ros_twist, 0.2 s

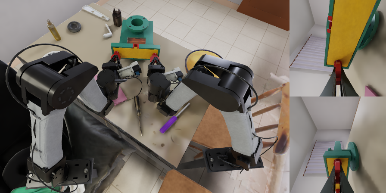R 413 -58 97, 99 -12 0, 0 1 -100, 10. L 433 114 98, 99 -11 -1, -3 -21 -98, 10. Camera -26 46 605, 46 -7 -89, -8 -100 4

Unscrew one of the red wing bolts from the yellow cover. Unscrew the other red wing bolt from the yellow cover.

right_twist: {linear: {x: -0.002, y: -0.002, z: 0.001}, angular: {x: -1.52, y: 0.14, z: -0.02}}
right_gripper: {position: 0.000}
left_twist: {linear: {x: -0.002, y: -0.002, z: 0.000}, angular: {x: -1.50, y: 0.17, z: -0.03}}
left_gripper: {position: 0.000}
